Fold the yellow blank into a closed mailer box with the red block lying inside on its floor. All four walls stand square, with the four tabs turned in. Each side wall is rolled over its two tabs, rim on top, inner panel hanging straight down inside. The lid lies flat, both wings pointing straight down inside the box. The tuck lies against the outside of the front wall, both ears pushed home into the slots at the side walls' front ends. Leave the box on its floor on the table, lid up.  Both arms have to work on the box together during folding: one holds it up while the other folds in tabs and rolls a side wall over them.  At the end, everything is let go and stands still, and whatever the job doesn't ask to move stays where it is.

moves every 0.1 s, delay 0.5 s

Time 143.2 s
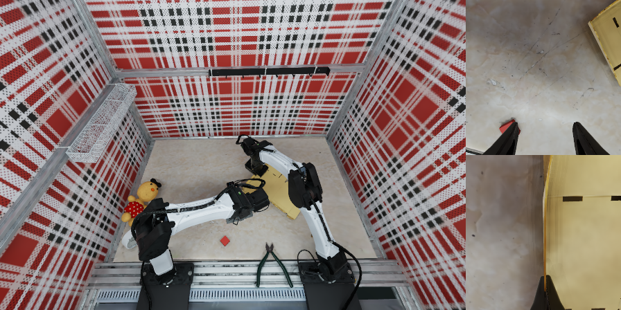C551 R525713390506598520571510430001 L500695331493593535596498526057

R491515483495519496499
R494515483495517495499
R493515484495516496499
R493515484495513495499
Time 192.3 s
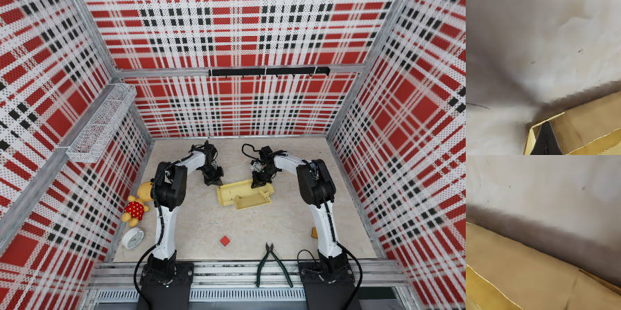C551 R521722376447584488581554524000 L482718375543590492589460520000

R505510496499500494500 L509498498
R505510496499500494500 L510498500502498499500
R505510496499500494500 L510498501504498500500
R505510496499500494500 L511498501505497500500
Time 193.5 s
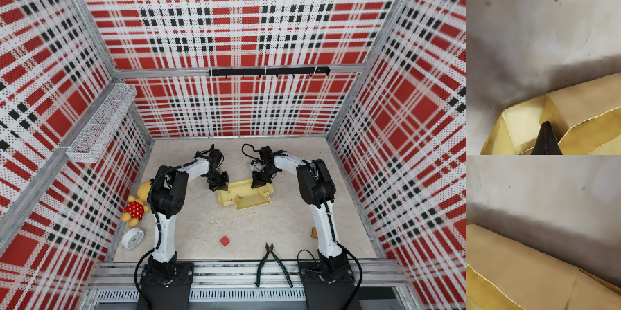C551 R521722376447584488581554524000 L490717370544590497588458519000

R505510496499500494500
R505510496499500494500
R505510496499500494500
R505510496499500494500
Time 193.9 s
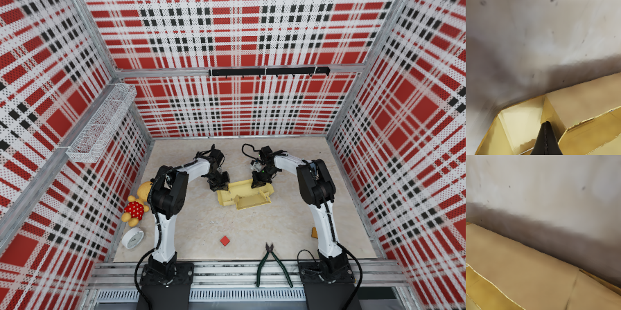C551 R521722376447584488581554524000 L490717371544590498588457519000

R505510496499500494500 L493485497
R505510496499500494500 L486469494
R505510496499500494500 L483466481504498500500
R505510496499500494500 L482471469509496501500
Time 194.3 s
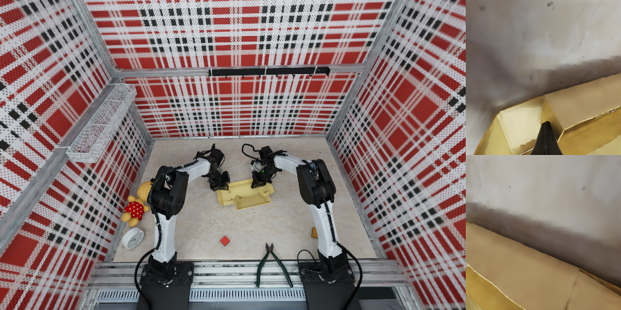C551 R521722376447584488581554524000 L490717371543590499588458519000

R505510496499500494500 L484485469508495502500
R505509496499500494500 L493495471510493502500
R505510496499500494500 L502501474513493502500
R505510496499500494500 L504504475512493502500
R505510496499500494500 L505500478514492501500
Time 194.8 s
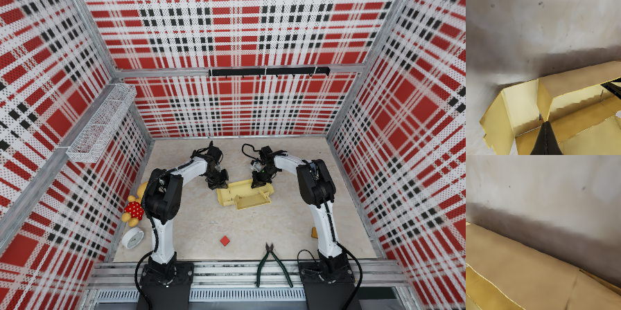C551 R521722376447584488581554524000 L487707365544590504588456518000

R505510496499500494500 L505498483516490500500
R505510496499500494500 L504501482514490500500
R505510496499500494500 L502500494510492500500
R505510496499500494500 L501499508506493500500
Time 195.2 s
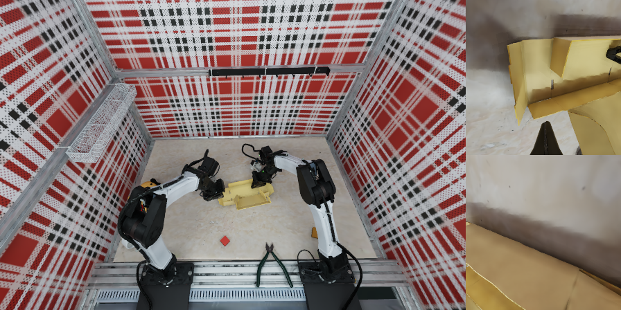C551 R521722376447584488581554524000 L485706350542590513588457517000

R505510496499500494500 L501509511504495500500
R505509496499500494500 L501518507502496501500
R505510496499500494500 L501521504
R505510496499500494500 L503522505
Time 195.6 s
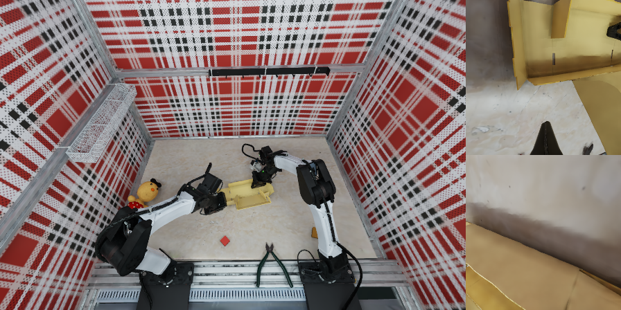C551 R521722376447584488581554524000 L487706341541587527588455516000

R505510496499500494500 L504519508
R505510496499500494500 L504518508
R505510496499500494500 L502515506
R505510496499500494500 L502514505
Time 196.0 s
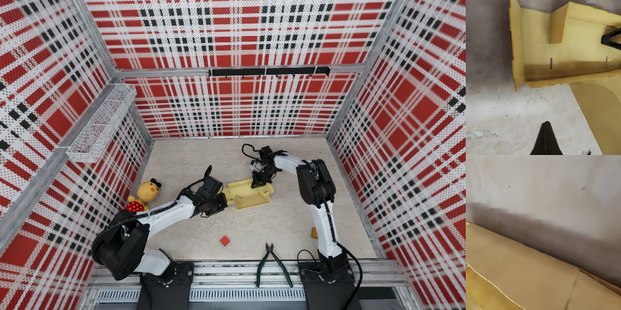C551 R521722376447584488581554524000 L487708343540586531587454518000

R505510496499500494500 L502515505
R505509496499500494500 L502517504
R505510496499500494500 L501519504
R505510496499500494500 L501516504
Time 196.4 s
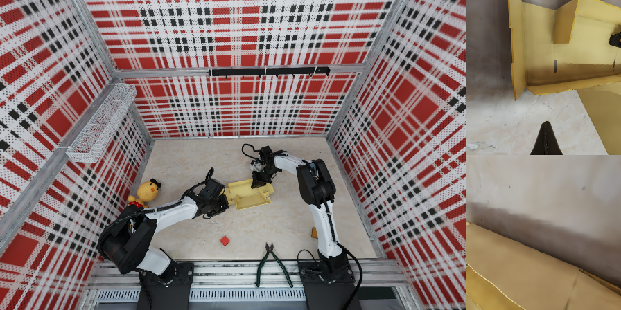C551 R521722376447584488581554524000 L488711344540586532587453518000

R505510496499500494500 L500513503
R505510496499500494500 L500511503
R505509496499500494500 L499510502
R505510496499500494500 L499510501
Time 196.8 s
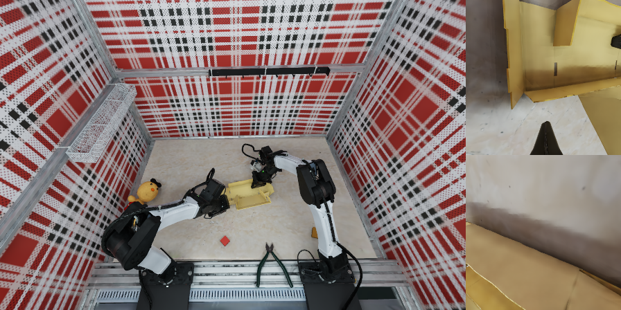C551 R521722376447584488581554524000 L489713345540586532586453518000

R505510496499500494500 L498510501
R505510496499500494500 L498510500
R505510496499500494500 L498509500
R505510496499500494500 L499505500
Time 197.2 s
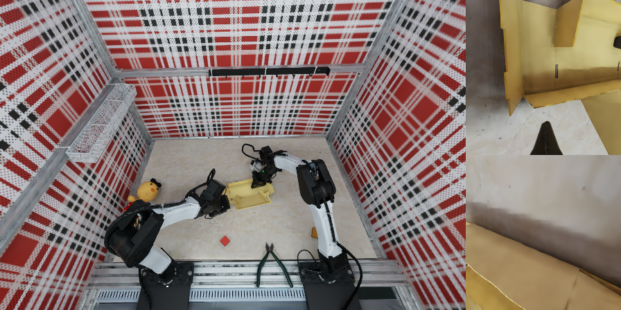C551 R521722376447584488581554524000 L490714345540585533586452518000

R505510496499500494500 L500502501
R505510496499500494500
R505510496499500494500
R505509496499500494500
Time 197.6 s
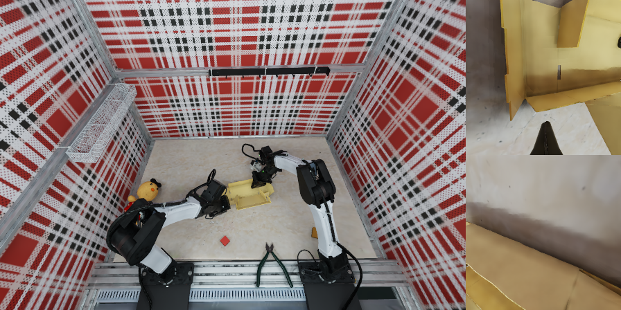C551 R521722376447584488581554524000 L489716345539586532587454519000

R505510496499500494500 L501500511499501502500
R505510496499500494500 L502500520499501504500
R505510496499500494500 L502498520499500503500
R505510496499500494500 L500495521499501501500
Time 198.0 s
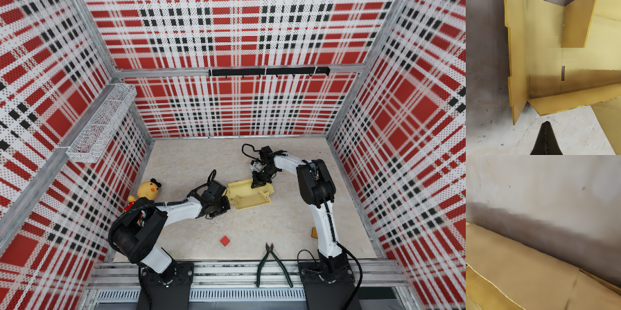C551 R521722376447584488581554524000 L489717345539587532587454519000

R505510496499500494500 L497495519497502501500
R505510496499500494500 L497497517497503500500
R505510496499500494500 L501497514496504499500
R505510496499500494500 L504497508495505499500
R505510496499500494500 L506496508494505499500
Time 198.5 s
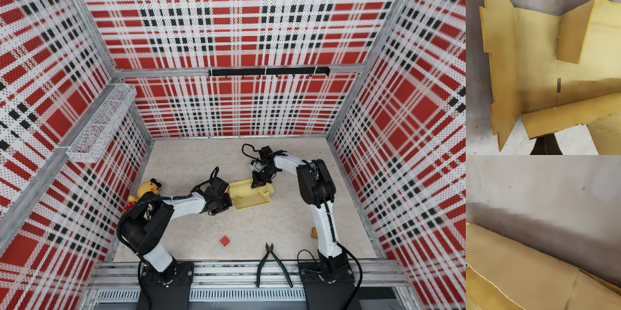C551 R521722376447584488581554524000 L491717350537588531588456519000

R505510496499500494500 L505496506495505499500
R505510496499500494500 L505496504494505498500
R505510496499500494500 L507496504494505498500
R505510496499500494500 L509496505493505497500
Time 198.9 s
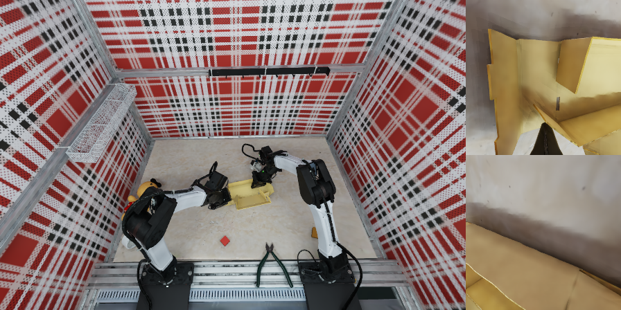C551 R521722376447584488581554524000 L490718355536589528588458520000

R505510496499500494500 L508495505494504497500
R505510496499500494500 L505495502495503497500
R505510496499500494500 L502496499497503498500
R505509496499500494500 L501497498497502499500
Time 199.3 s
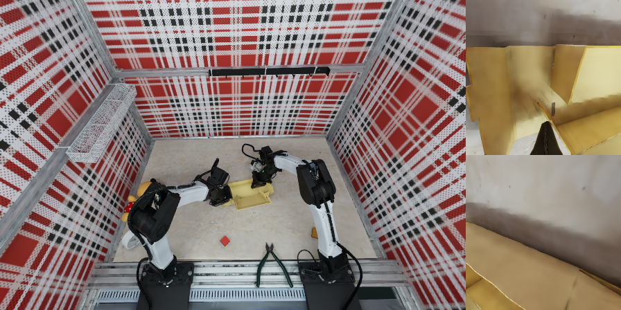C551 R521722376447584488581554524000 L491718357537590522589459520000

R505510496499500494500 L500497499498502499500
R505510496499500494500 L500497500
R505510496499500494500 L500497501
R505510496499500494500
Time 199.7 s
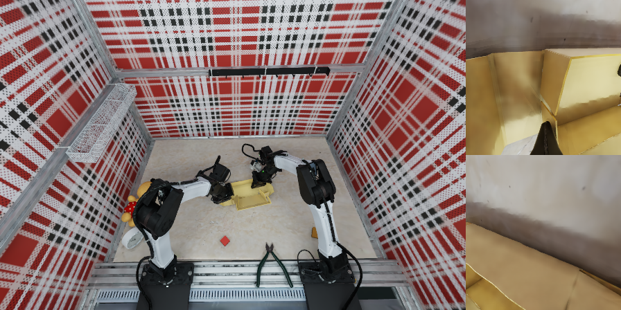C551 R521722376447584488581554524000 L493717358539590518589458519000

R505510496499500494500
R505510496499500494500
R505510496499500494500
R505510496499500494500
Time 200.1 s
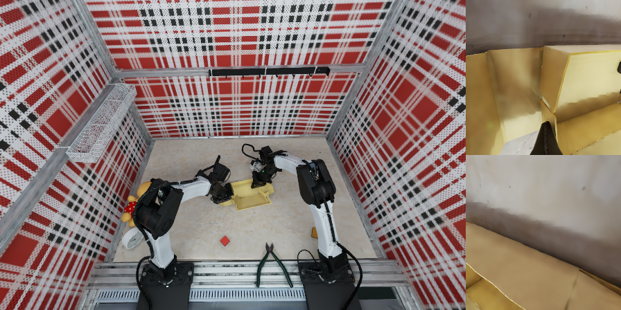C551 R521722376447584488581554524000 L493717358540590517589458519000

R505510496499500494500 L492485504
R505510496499500494500 L484471506
R505510496499500494500 L481471508496501505540
R505510496499500494500 L482475505493502510540
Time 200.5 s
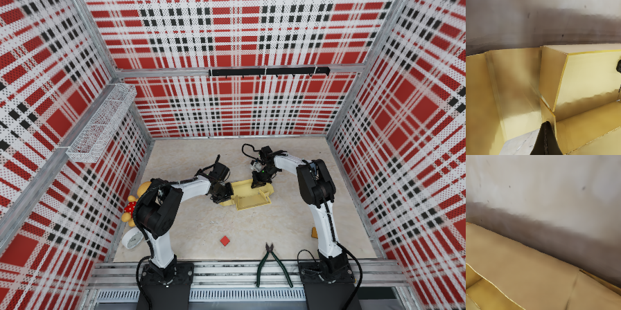C551 R521722376447584488581554524000 L493717358540590516589458519000

R505510496499500494500 L484482501489504514536
R505510496499500494500 L481497494484504519513
R505510496499500494500 L475507488480503522507
R505510496499500494500 L473507486480503523500
R505510496499500494500 L472502487481503523500
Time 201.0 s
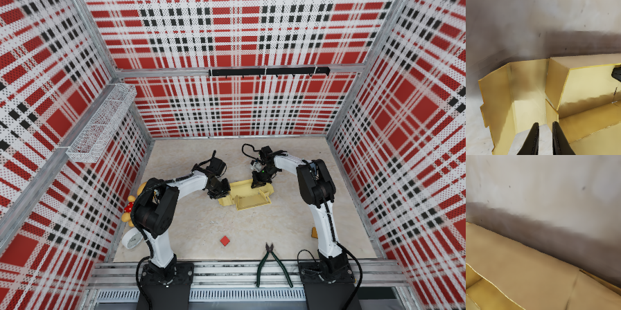C551 R521722376447584488581554524000 L489709363538591515589460520040

R505509496499500494500 L472499490481502523500
R505510496499500494500 L475508488486502518500
R505510496499500494500 L478516485489501513500
R505510496499500494500 L482520482492501509500
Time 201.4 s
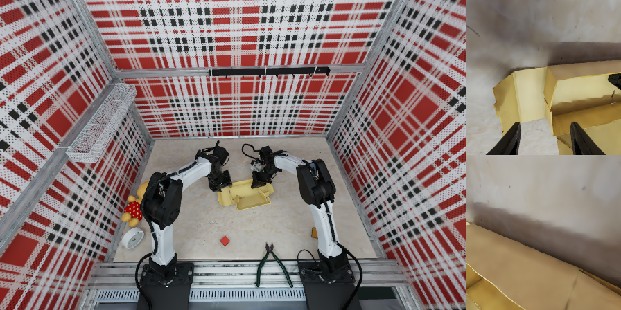C551 R521722376447584488581554524000 L487707366524597501595476521052

R505510496499500494500 L487519487495500507500
R505510496499500494500 L490519490496500506500
R505510496499500494500 L492518493498500505500
R505510496499500494500 L493517495498500504500
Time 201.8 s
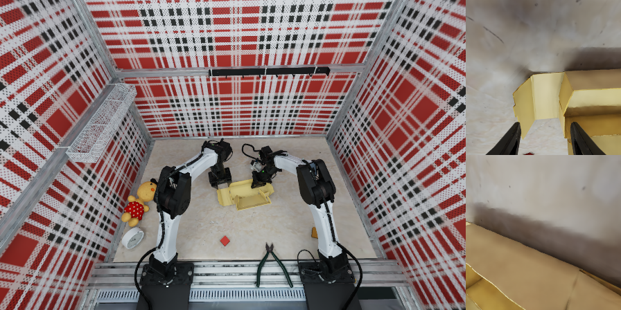C551 R521722376447584488581554524000 L483708367510599490598492520052

R505510496499500494500 L494517495499500503500
R505509496499500494500 L494516496499500503500
R505510496499500494500 L494515495499500503500
R505509496499500494500 L495511496499500503500
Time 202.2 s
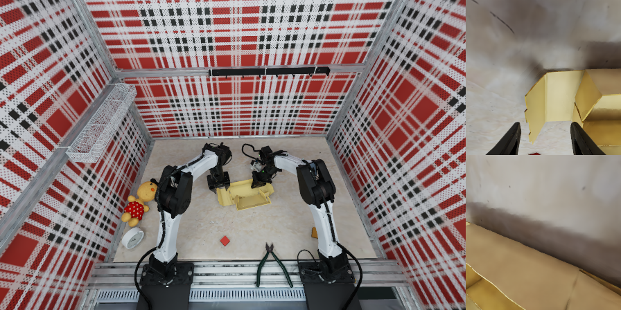C551 R521722376447584488581554524000 L482712365508599486598495520052

R505510496499500494500 L494509495498500504500
R505510496499500494500 L494508495498499504500
R505510496499500494500 L494507495498499504500
R505510496499500494500 L494506495498499503500
